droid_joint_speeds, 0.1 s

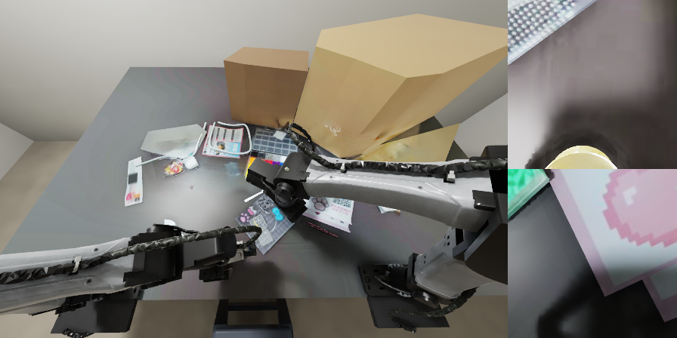R joints 59 117 83 -58 9 109, 212 -101 28, 11 -11 -99, -76 -64 -1, 83. L joints -77 94 46 -21 4 7, 65 70 18, 2 -38 -93, -100 -9 1, 71. Camera 51 3 541, 50 -1 -87, -1 -100 1

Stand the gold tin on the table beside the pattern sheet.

[0.01, 0.03, -0.02, 0.03, 0.01, 0.01, 0.12, 0.01, 0.02, 0.01, 0.02, 0.02, 0.00, 0.25]
